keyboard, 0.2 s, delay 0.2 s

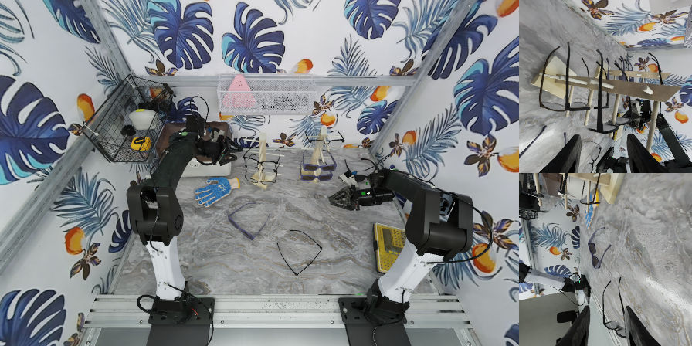R 285 662 393, -90 42 9, 43 90 9, 36. L -86 561 547, 80 51 31, 51 -86 9, 47. Camera 794, 0 78 62, 100 0 0

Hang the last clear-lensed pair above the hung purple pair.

R> a8 f5 s15 i1 q2 x8
